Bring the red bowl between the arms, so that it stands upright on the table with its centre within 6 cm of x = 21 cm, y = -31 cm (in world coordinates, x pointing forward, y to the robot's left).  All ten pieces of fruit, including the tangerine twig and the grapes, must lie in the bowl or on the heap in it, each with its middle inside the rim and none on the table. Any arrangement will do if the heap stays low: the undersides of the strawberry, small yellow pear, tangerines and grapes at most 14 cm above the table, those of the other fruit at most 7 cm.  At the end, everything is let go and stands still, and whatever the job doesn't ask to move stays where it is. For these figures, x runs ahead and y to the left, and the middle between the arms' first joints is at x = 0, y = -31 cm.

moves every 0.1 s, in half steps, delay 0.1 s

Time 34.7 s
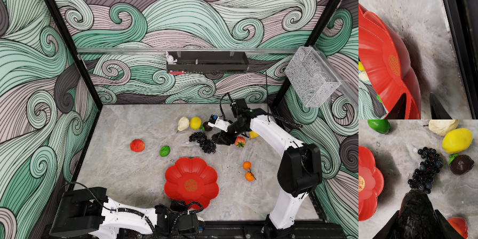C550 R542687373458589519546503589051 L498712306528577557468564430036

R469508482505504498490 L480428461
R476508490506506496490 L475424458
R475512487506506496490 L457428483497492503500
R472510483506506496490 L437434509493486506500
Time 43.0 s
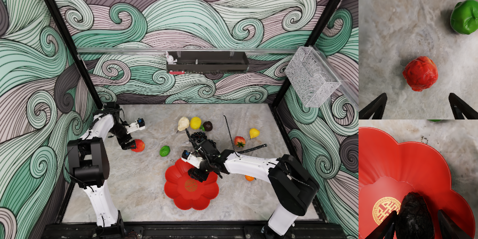C550 R513710345460589522549500587063 L436698381528594518544504411093

R531410505498522499500 L514522493495500496500
R550420511495528498500 L514526493495500496500
R565428516491532496500 L516528494495500496500
R558448512492528494500 L512524492495500496500
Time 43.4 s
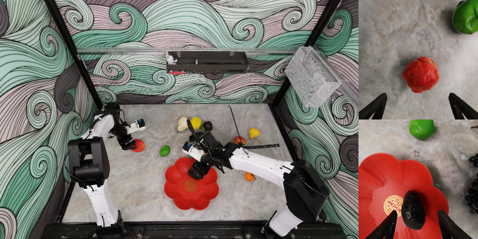C550 R514697347461588526556500583063 L436699382528594518545504411093

R564458517493528495500 L514526493495500496500
R572468521491528496500 L515526491495502496500
R587466531493532497500 L517528492495502496500
R568466525496526498500 L517524492495502496500
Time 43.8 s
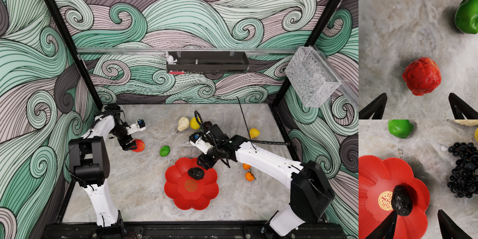C550 R523692352467590528567501574063 L436701382528594518545504411093

R566470524496524498500 L517526490495502496500
R568476525496526498500 L519526491495502496500
R579478535496528498500 L519528491495502496500
R565484526496524498500 L519524491495502496500
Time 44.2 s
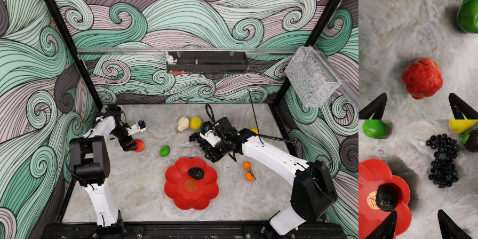C550 R533690358472591531577501564063 L436703382528594518545504411093

R563490525496524498500 L517524492495502496500
R565496526495524498500 L517526492495500496500
R578500536495530498500 L519530491495500496500
R564502528495524498500 L518526488493502495500
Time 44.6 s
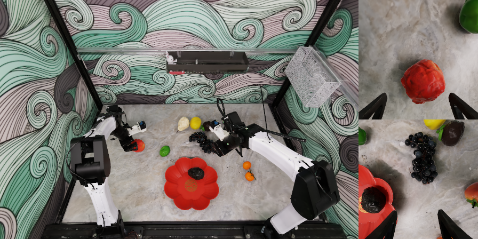C550 R543688364477591534584501554063 L436705383528594518545504411093

R562508527493524497500 L519526491495502496500
R564512528492526499500 L518524493495502496500
R575514537492530499500 L518526493495502496500
R564510528495524498500 L517524490495502496500
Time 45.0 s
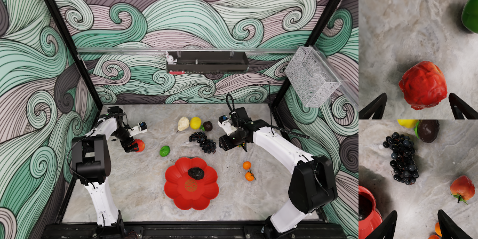C550 R553689371482592535591501542063 L437707383528594518545504411093

R560514526495524498500 L518526488495502496500
R560518528495526498500 L518526488495502496500
R569522537495530498500 L519528491495502496500
R561518531495526498500 L519526491495502496500
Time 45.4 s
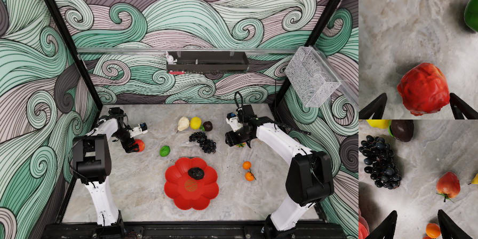C550 R562692376487593535595501530063 L437709383528594518545504411093

R553518528496522498500 L517524490495502496500
R542516525498520499500 L517522490495502496500
R540516524500518500500 L517522490495500496500
R541516522499518497500 L518522488493500495500
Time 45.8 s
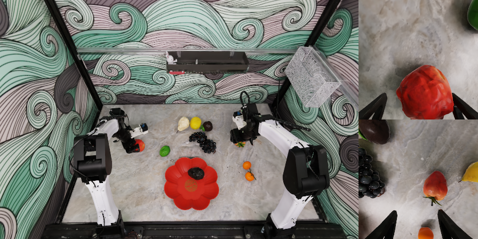C550 R570696381492594534598501520063 L438710384528594518545504411093

R536512518501516498500 L517522486493502497500
R530508517501514498500 L516520488495502498500
R521504511500510500500 L516516488495502496500
R519504511500510500500 L516516488495502496500
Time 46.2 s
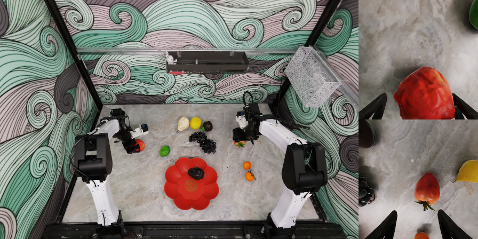C550 R574698383495594534599501514063 L438712384528594518545503411093

R520506509500510500500 L515516487495502498500
R522506510500510500500 L515518487495502498500
R524508510499510497500 L515518487495502498500
R522506510499510497500 L515518487495502498500
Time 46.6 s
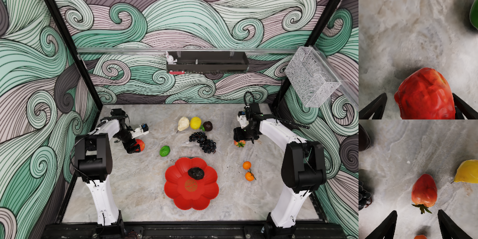C550 R576700384496594534599501511063 L438712384528594518545504411093

R517504505501508498500 L513518486493502497500
R514500504 L513518486493500497500
R513500501 L512514488495500498500
R512500499 L510510487
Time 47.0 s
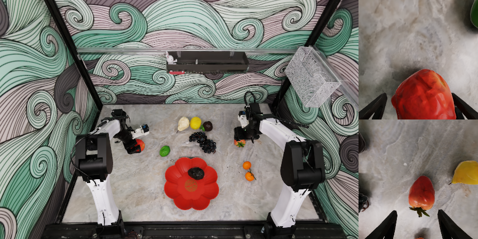C550 R577700386497594534600500509063 L439713384528594517545503411093

R512500499 L509508489
R512502499 L508506491
R512502497 L510504493
R512502497 L510502493
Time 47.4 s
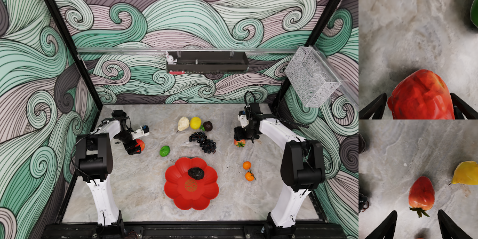C550 R577700386497594534600500509063 L439714383528594517545502411093

R511502496 L507502494
R511502496 L507502494
R511502496 L505502493
R511502496 L504502495
R511502496 L504502495
R511502496 L504500495
R511502496 L504500495
R511502496 L504500495
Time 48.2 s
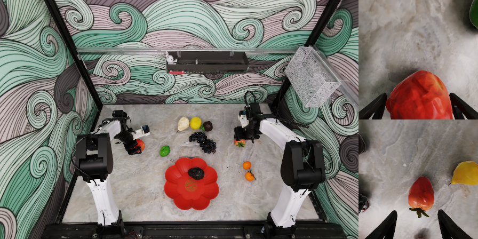C550 R577700386497594535600500508063 L439714383528594516545502411093

R506502496 L504500495
R503502497 L504500495
R500502496 L504500495
R500502496 L504500495
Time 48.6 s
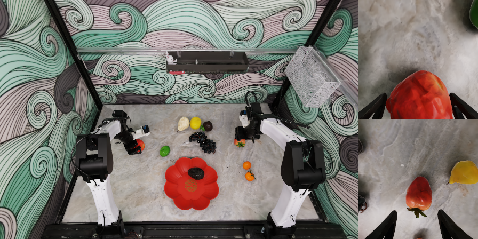C550 R578700386498594535600500507063 L439714383529594516545502411093

R500502496 L504500495
R500502496 L503500497
R500502496
R500502496
R500502496
R500504496497500501520 L501498498501500498460
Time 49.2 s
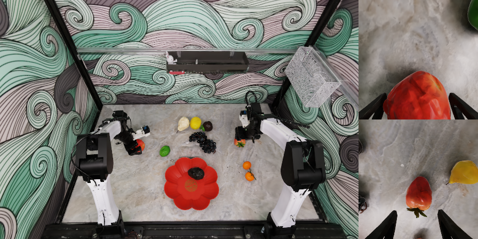C550 R578700386498594535600500507063 L440714383529594516545501411093

R499506497497500501520 L501498498501500498460
R500512500497500501510 L500498500500500500460
R500518500 L499496502500500500460
R501526503 L499484502500500500460
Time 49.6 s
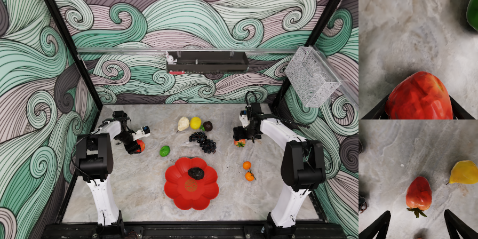C550 R578700386498594534600500507083 L440714382530594515545500411075

R500532504 L499470502500500500460
R499534506 L505442498502504501490
R499532506 L511414496503508499490
R499524506 L512404497506508501490
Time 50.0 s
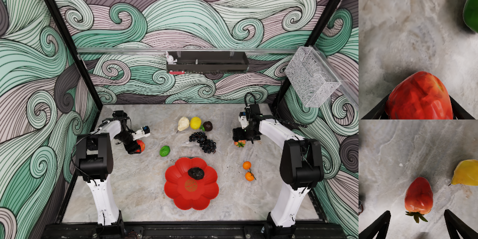C550 R578704386498594534600500507083 L440713381530595513545498411075

R499522506 L528398486509512500490
R499522506 L543404471506516501490
R500526504 L555412459504518500490
R499524502 L540432469504514500490
